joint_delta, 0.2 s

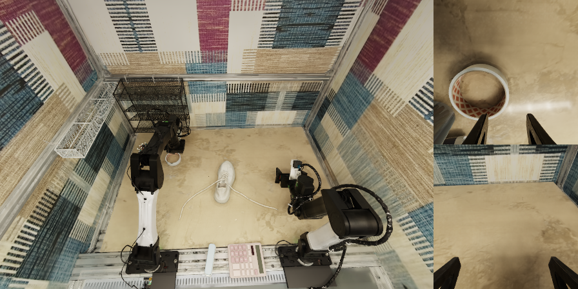R joints -1 88 11 61 2 2, 355 -316 93, 95 -5 -30, -5 -100 -2, 93. L joints -7 136 123 -67 0 -2, 503 246 79, 18 -1 -98, -8 -100 0, 41. Camera -116 47 879, 64 -2 -77, -4 -100 -1

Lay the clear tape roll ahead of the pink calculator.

L500498479523503518499
